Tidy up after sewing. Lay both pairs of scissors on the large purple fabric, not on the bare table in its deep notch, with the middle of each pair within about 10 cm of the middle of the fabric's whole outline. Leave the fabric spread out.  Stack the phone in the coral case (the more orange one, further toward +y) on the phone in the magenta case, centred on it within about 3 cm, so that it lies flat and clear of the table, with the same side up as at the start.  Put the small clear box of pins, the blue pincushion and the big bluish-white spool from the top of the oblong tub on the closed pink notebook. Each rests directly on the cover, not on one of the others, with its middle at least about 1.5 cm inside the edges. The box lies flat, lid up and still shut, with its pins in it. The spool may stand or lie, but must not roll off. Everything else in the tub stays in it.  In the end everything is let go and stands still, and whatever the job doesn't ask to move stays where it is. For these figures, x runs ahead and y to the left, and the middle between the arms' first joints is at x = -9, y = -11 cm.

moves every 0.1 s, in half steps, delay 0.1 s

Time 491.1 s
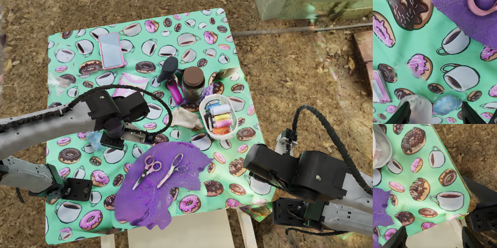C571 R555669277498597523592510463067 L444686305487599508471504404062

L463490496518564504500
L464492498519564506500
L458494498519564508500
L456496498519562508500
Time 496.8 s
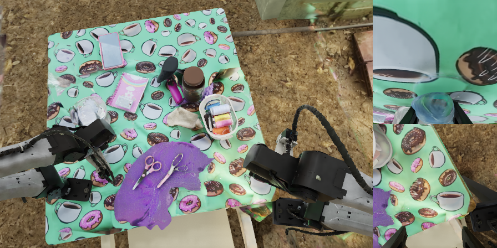C571 R555669277498597523592510463067 L421700304490593534411507455041

L500498500500500500494
L500498500500500500494
L500498500500500500504
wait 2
L507480493
L513462487
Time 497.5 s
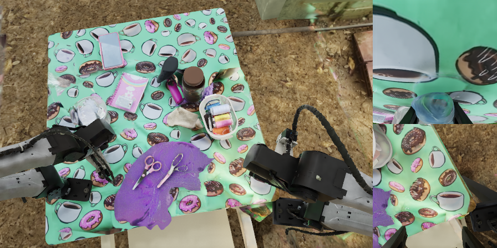C571 R555669277498597523592510463067 L421699304489593534411506454041

L527456487502498498500
L537462488502494496500
L553478491502488498500
L568490495502484498500
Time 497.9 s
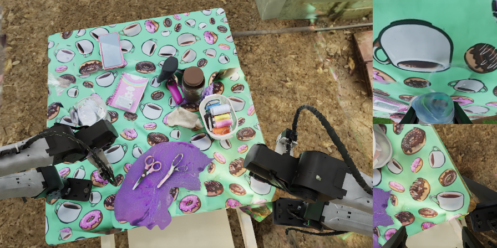C571 R555669277498597523592510463067 L428693302491594534411508456041

L576496501504484496500
L581494506505480491500
L585492510507480489500
L593492509507480487500
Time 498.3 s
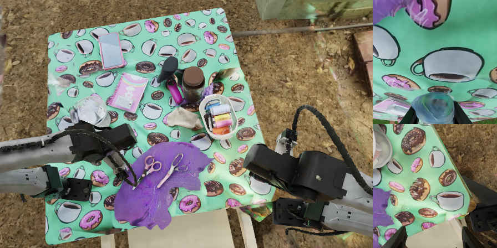C571 R555669277498597523592510463067 L441693302490594533413508451041

L569494507507484489500
L570494513507482489500
L572494519505480491500
L587494526505480491500
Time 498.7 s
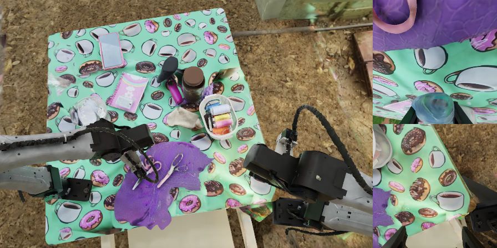C571 R555669277498597523592510463067 L453692304492594533417512445040

L564496518505484493500
L532494537504480496500
L510494557504476500500
L508492582504472500500
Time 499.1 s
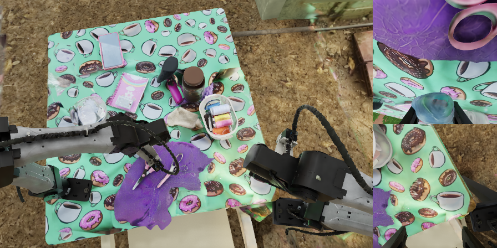C571 R555669277498597523592510463067 L461691309492594534423515439040

L504496562504478500500
L490496557502482502500
L474496561502484504500
L469494577502482504500
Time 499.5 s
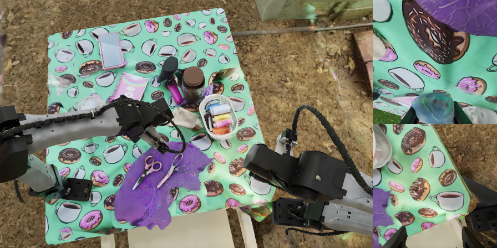C571 R555669277498597523592510463067 L461690320489594533431517430040

L474498565502486504500
L478500562500488504500
L480500566501486506500
L480500578499484506500
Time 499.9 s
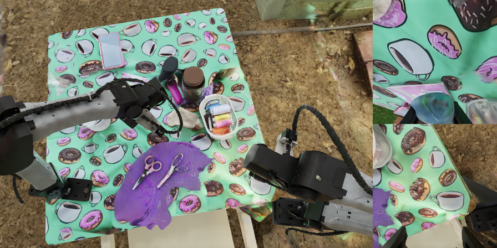C571 R555669277498597523592510463067 L457689332485593532438517423040

L480500564500486504500
L482504562499486506500
L484506564495486509500
L488508580495482509500
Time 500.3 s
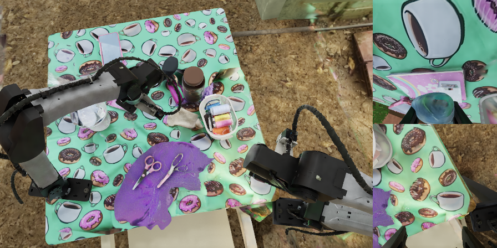C571 R555669277498597523592510463067 L454689344481594530445516418040

L484510562495484509500
L481512556493484511500
L485512552491484511500
L490514557491484511500
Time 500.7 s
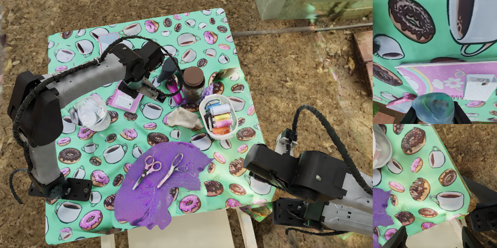C571 R555669277498597523592510463067 L453689356477594526453513413040

L486514540493486509500
L482520524493488511500
L487524515493490511500
L492526519495490509500
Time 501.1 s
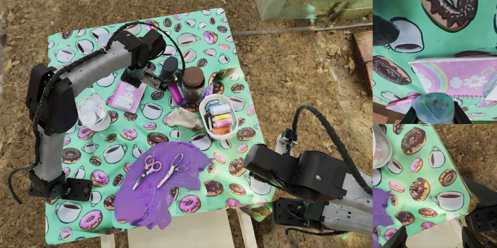C571 R555669277498597523592510463067 L452690363474594523457510410040

L491522513495490507500
L488522505497492506500
L492522501499494506500
L496526498498496504500
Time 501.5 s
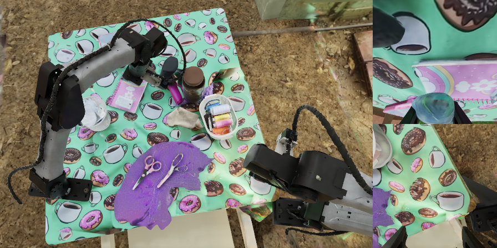C571 R555669277498597523592510463067 L452693365472594520460508409040

L496532500498496504500
L496536500
L496538500
L496534500
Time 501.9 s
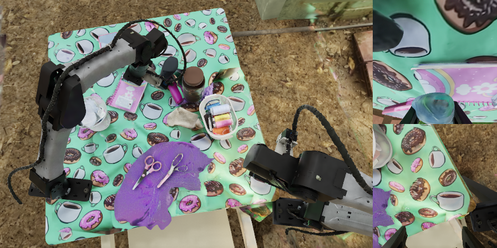C571 R555669277498597523592510463067 L452694365471594520460507409040

L496530500
L496524500
L494522499
L494522499
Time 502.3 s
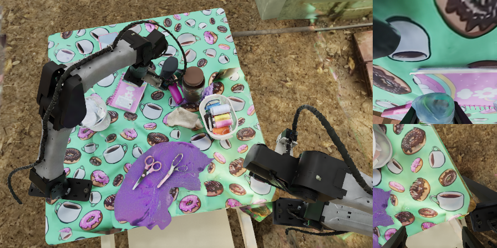C571 R555669277498597523592510463067 L452695365472594520460507409040

L494522499
L496518498
L496512500
L498504500
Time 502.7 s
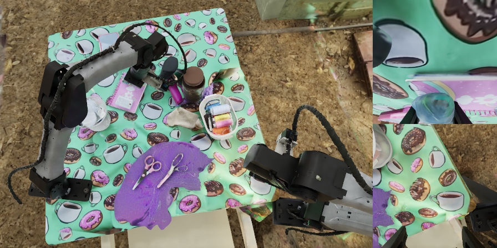C571 R555669277498597523592510463067 L451698365470594519461506408040

hold
hold
hold
L500500498500500502524
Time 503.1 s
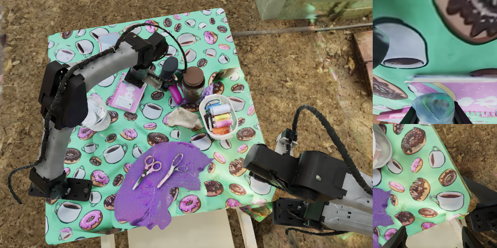C571 R555669277498597523592510463067 L451698365470593519461506408040

L500500500500500500524
L500500498500500500515
hold
hold
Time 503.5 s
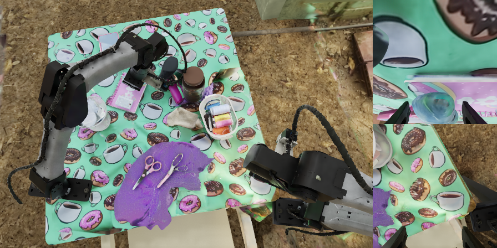C571 R555669277498597523592510463067 L451698365469593519462506408063

hold
L502468500
L502436500
L507412491502500498500
L510398481503498494500
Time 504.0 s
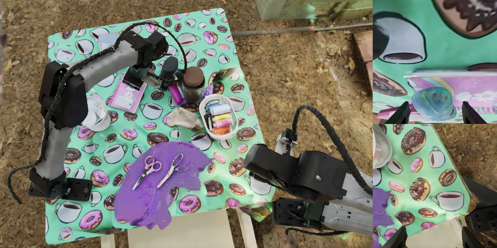C571 R555669277498597523592510463067 L452694366469593520462507408063

L513414452501494490496
L523422431504492482500
L536428416508490475493
L543440409507490471495
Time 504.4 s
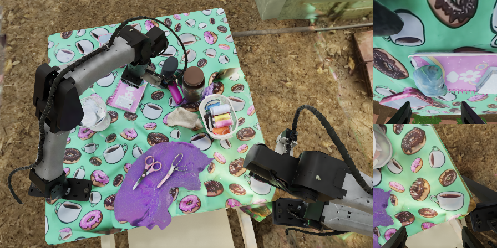C571 R555669277498597523592510463067 L452686357471594519465508407058

L539454442507490473500
L545462449507488471495
L551464447509484467495
L552462441507484467500
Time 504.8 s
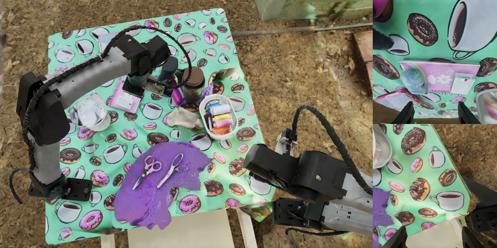C571 R555669277498597523592510463067 L457683348478596519471512405051

L570456437508484461495
L583456442508480457495
L579462446506480457500
L586466453504478457500
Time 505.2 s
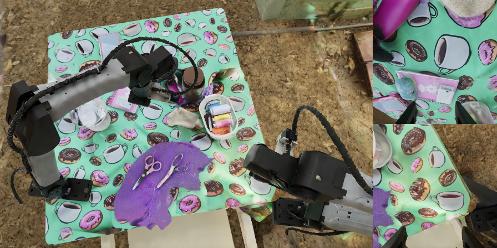C571 R555669277498597523592510463067 L466680338491598520480518404047

L593468461502476456500
L589468469500478458500
L596468475500478458494
L603468480498478456494
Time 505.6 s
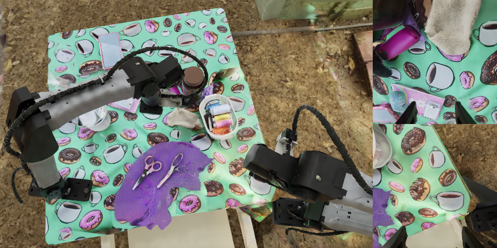C571 R555669277498597523592510463067 L477680331502598519492519402044

L609468483498478456500
L617474487496478458500
L618482491494480462500
L620484490492480463500
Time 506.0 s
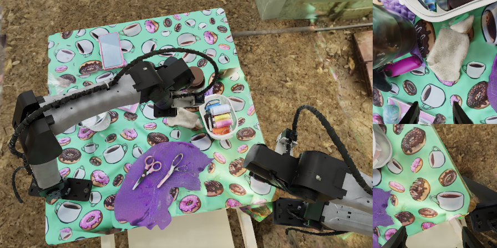C571 R555669277498597523592510463067 L491678329515597519506518402041

L590482493495486470500
L588478495493486471500
L588474499493486471500
L595476501493488471500
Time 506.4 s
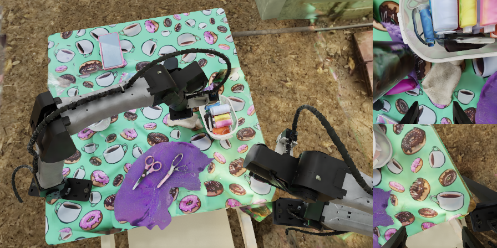C571 R555669277498597523592510463067 L502678329524596517516514402041

L586480498493490475500
L566482494496494480500
L556480495496496482500
L550478497496496484500
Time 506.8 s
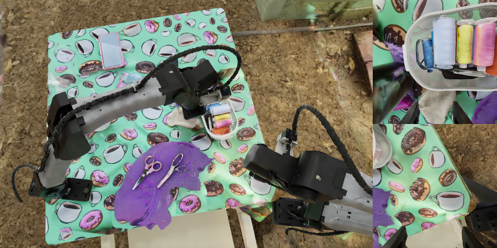C571 R555669277498597523592510463067 L510678329529594516521510403041

L550478499498496484500
L544482496497498486500
L537484492497500488500
L537484492497500488500
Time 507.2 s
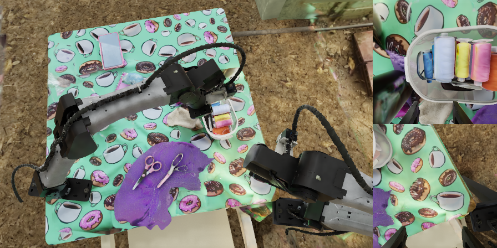C571 R555669277498597523592510463067 L516678330532593516525508403041

L535484493497500488500
L535484493497500488500
L529484491497502490500
L525484492499502490500
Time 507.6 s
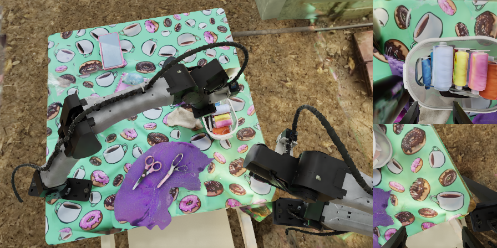C571 R555669277498597523592510463067 L518678330534593516526507404041

L519484492499502492500
L519484492499502492500
L517484492499504492500
L517484492501504492500
